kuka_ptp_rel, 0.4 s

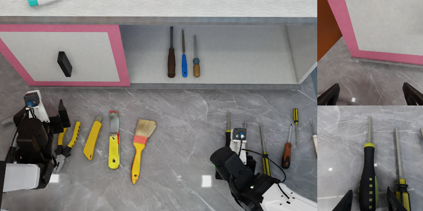R joints 40 67 16 -9 28 38, 225 -215 20, 63 -7 -77, -10 -99 1, 52. L joints -1 90 15 58 -13 -2, 361 339 84, 92 22 -34, 20 -98 -8, 96. Camera -1 -9 879, 42 1 -91, 0 -100 -1

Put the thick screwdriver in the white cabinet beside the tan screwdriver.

R: PTP_REL {A1 -0.07, A2 0.69, A3 -0.46, A4 1.30, A5 0.09, A6 -0.04}
R: GRIP(52.8)
